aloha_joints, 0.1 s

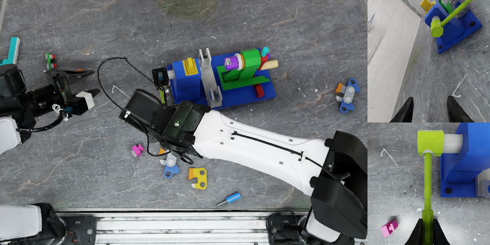R joints 63 106 79 -42 24 46, 255 36 111, 50 10 -86, 21 -98 0, 14. L joints 10 88 31 15 60 90, 340 219 117, 53 -79 -31, -65 -14 -74, 45. Camera 3 6 815, 32 -1 -95, -1 -100 1
[0.181, 1.528, 0.537, 0.257, 1.050, 1.567, 0.48, 1.092, 1.848, 1.380, -0.735, 0.413, 0.795, 0.15]

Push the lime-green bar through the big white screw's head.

[0.181, 1.528, 0.537, 0.257, 1.050, 1.567, 0.48, 1.085, 1.854, 1.387, -0.730, 0.411, 0.787, 0.11]
